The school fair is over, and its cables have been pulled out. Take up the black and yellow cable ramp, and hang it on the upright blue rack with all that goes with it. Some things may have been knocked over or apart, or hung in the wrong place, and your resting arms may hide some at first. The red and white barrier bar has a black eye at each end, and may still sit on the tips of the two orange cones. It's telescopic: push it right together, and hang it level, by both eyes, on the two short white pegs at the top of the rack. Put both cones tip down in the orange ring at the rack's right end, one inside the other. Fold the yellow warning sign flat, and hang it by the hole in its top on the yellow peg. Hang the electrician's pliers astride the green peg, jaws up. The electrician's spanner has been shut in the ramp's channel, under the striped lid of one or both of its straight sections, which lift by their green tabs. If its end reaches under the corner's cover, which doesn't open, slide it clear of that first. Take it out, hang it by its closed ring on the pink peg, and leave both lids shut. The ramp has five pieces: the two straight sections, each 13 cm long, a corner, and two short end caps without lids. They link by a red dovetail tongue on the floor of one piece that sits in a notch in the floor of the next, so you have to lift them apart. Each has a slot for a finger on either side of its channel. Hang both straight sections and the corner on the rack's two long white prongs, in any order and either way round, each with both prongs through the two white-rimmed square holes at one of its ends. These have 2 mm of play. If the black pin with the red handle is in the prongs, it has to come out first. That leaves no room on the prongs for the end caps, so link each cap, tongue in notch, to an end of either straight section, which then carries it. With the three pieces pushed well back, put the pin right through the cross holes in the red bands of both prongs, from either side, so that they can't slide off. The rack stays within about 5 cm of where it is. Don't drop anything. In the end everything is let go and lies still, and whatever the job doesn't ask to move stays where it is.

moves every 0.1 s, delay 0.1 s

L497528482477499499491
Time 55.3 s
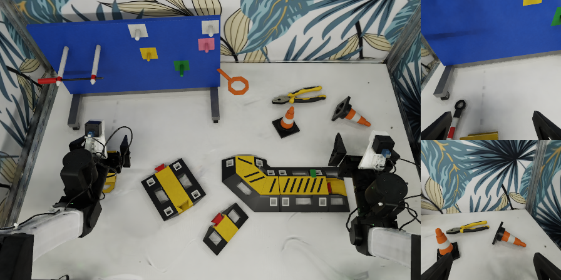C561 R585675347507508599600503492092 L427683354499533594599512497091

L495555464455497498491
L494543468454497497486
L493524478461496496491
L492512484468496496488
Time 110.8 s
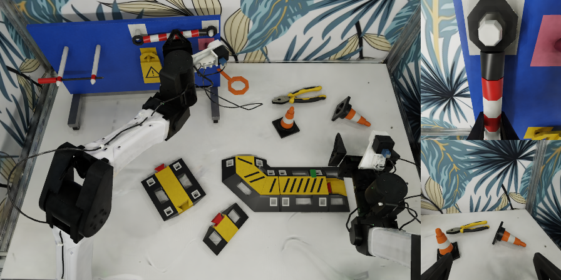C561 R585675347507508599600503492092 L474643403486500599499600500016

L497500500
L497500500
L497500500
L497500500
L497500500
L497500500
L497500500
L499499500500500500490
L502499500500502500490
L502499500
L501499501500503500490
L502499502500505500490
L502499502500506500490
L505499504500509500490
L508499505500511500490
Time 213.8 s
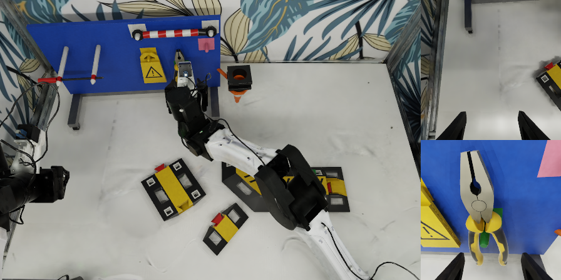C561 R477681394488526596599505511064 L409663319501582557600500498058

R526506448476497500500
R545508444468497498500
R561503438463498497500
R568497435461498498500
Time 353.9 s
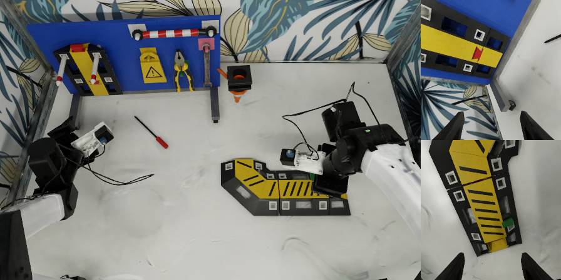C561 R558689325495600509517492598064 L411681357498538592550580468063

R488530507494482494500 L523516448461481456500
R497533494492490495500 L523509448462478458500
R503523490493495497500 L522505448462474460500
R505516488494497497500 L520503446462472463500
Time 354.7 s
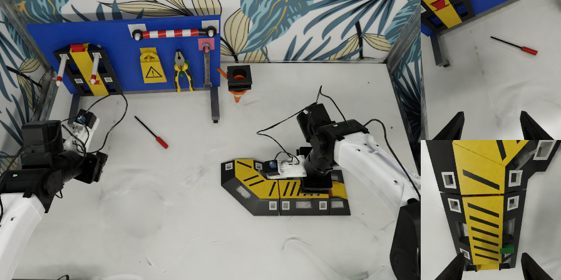C561 R555698328499600504502496600064 L426672336509580560596509473063

R503505492496499499500 L507493491489490493500
R502504493496499499500 L502500494491493496500
R502503494497500499500 L498504495493495498500
R501502495 L497504497495497499500
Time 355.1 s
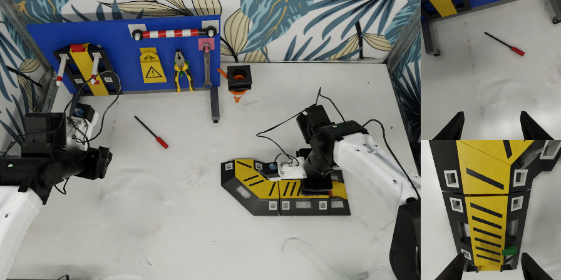C561 R556699326500600502501498600064 L429670334511583554598502478063

R501501497 L497501499497497500500
L498500500497498500500
L498500500
hold
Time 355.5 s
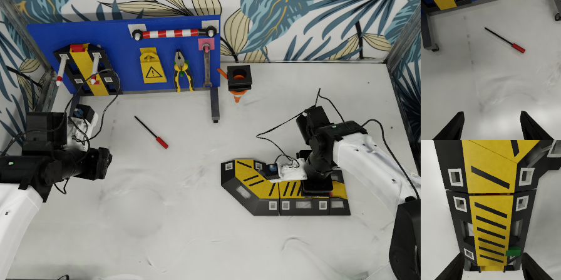C561 R556700325500600500501500600064 L428670334510584553598501480063

hold
hold
hold
hold
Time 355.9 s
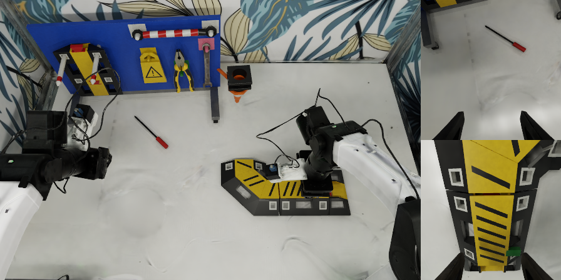C561 R556700325500600500501500600064 L428670333510585552598501480063

hold
R499505504502500500500
R499509507503500501500
R498512510504500501500
R498509510504500501500
R497507508503500501500
R499506505
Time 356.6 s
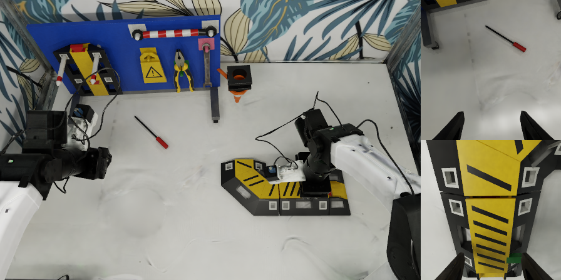C561 R556703326500600501501499600064 L428670333510585552598501480063

R500507502501500500500
R500508500
R500508501500500500500
R500507501
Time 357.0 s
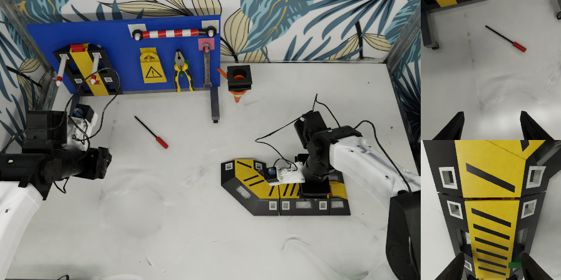C561 R556705325501600499501501600064 L428670333510585552598501480063

R499504503
R499502503
R499501504
R499501504
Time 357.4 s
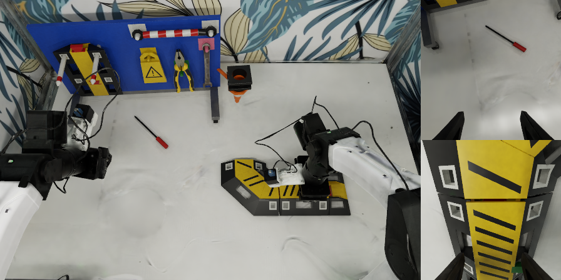C561 R556706325501600499501501600064 L428670333510585552598501480063

R499500504
R499500504
R499500503
R499500502
hold
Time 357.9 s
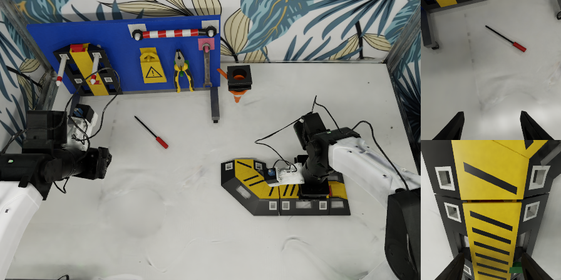C561 R556706326501600500501500600064 L428670333510585552598501480063

hold
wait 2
R499504502
R498507505502500501500
R499510505
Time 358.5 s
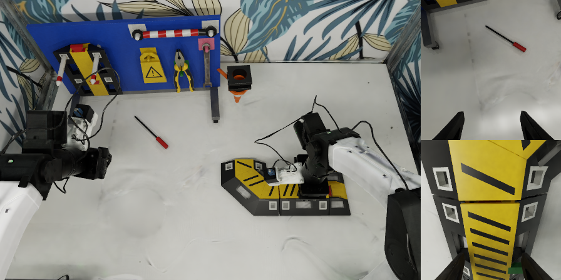C561 R556707326500600501501499600064 L428670333510585552598501480063

R499511504
R499510504
R499510504
R500507503
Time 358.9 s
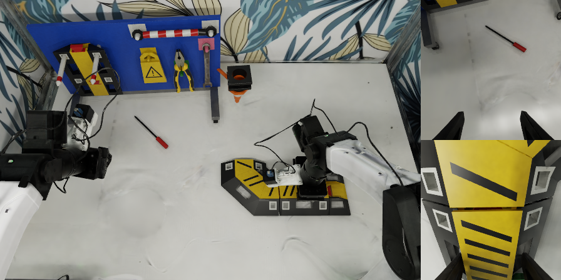C561 R556710326500600502501498600064 L428670334510585552598501480063

R500507501500500500500
R501506499
R501507497498500500500
R501505497
